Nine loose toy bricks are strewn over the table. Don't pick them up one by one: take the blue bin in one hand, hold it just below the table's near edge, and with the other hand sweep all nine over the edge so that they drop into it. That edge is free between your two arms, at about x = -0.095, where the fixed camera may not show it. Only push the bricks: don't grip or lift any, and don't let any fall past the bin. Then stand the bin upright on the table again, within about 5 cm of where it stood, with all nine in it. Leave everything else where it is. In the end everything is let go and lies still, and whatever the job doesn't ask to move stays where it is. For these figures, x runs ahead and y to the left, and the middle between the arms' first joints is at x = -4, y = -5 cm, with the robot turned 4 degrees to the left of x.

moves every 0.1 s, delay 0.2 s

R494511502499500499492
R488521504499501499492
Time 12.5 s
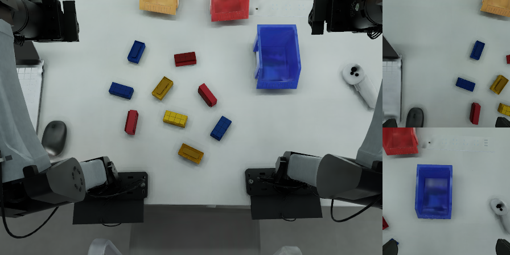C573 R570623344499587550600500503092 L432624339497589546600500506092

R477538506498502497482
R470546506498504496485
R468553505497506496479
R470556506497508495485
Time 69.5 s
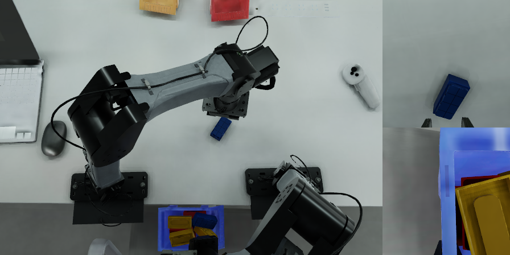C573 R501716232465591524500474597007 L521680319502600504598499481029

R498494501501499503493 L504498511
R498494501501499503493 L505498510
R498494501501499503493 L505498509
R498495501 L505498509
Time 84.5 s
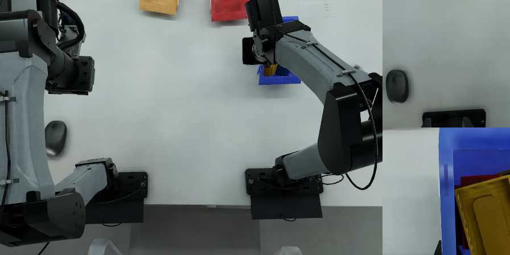C573 R547684358512590542599487500007 L441646318501599516600500498029

R499520502499501503493
R498510504499501503493
R498503505500501503493
R498502505500501503493
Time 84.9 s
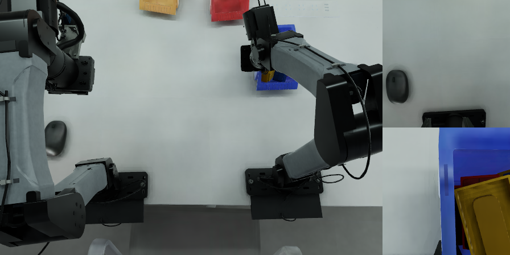C573 R547689358512590542599487500007 L441646318501599516600500498029

R498502505500501503493
R498502505500501503493
R498502505500501503493
R498502505500501503493
R498502505500501503493
R498502504500501503493
R498502503
R498502501
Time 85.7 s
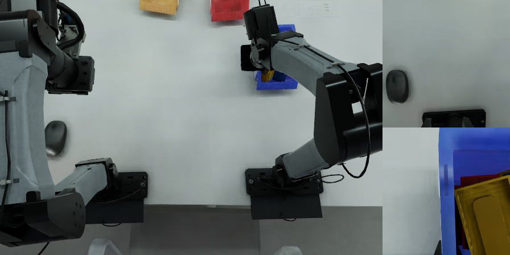C573 R547689359511590543599488499007 L441646318501599517600500498029

R498502500
R499502500
R499502500
R497502500499500501515
R496502500499500501515
R496502500499500501511
R497499500
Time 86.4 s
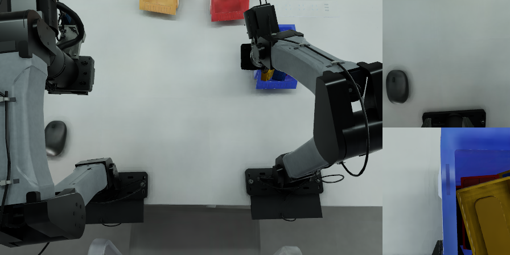C573 R547689359511590543599489499015 L441645318501599517600500498029

R496487495
R494476490
R492460484501499500508
R490447483504499501508
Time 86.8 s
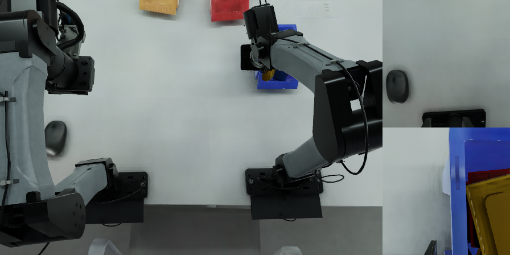C573 R547689357511592538599489498020 L441645318501599517600500498029

R488435479506499501525
R489430472506499500522
R490439475506500500520
R493449482507500500511
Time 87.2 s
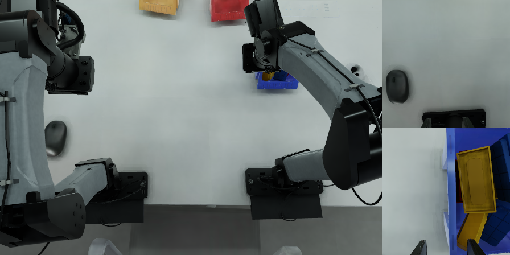C573 R546675349510592537599489499044 L441645318501599517600500498029

R496471490505501499506
R498484495503500499500
R500491497
R500493497
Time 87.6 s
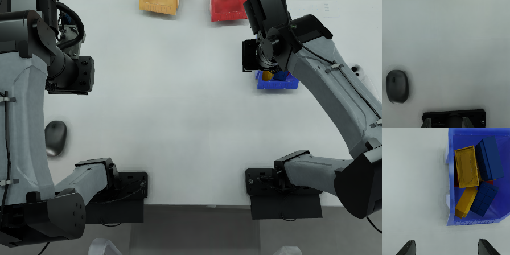C573 R543662344509591540600491499059 L441645318501599517600500498029

R500493498
R500493497
R500493497
R500493497
R500493497
R500493497
R500493499
R500494500
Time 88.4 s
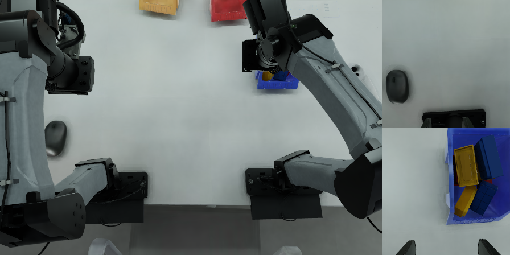C573 R543661343509591540600490499059 L441645318501599517600500498029

R500497500
hold
hold
hold
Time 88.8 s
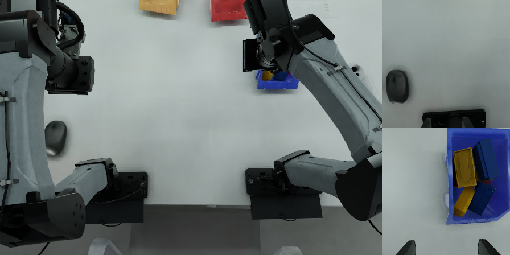C573 R543660343510590542599490499059 L441645318501599517600500498029

hold
hold
hold
hold
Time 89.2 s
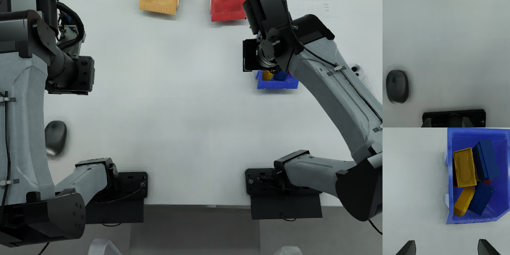C573 R543660343510590542599490499059 L441645318501599517600500498029

hold
hold
hold
hold
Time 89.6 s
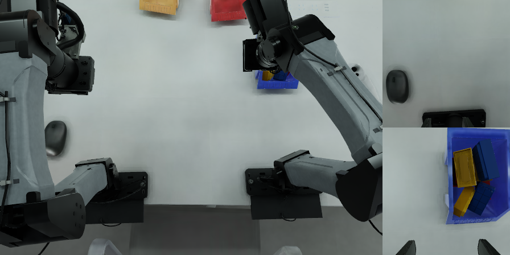C573 R543660343510590542599490499059 L441645318501599517600500498029

hold
hold
hold
hold
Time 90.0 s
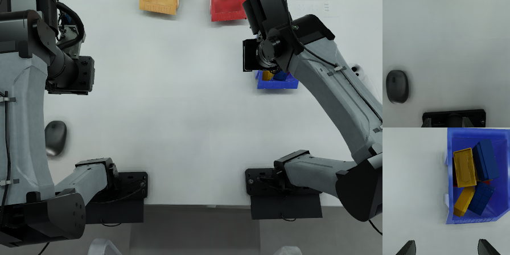C573 R543660343510590542599490499059 L441645318501599517600500498029

done
